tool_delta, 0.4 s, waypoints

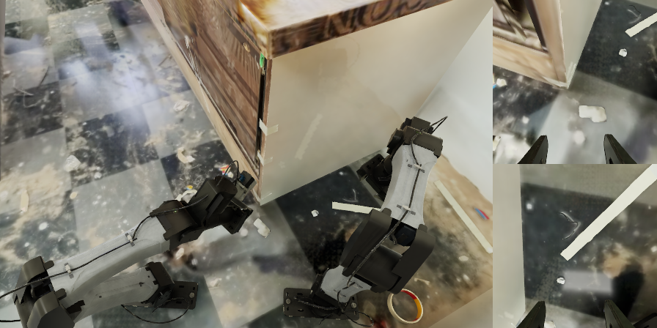R 339 682 376, 0 98 18, 56 15 -81, 53. L -13 701 324, 51 71 48, 72 -5 -69, 51. Camera 857, 0 83 55, 100 0 0

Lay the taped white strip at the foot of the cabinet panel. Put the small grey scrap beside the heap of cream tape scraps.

R526535565485493559499 L539592611480521523499
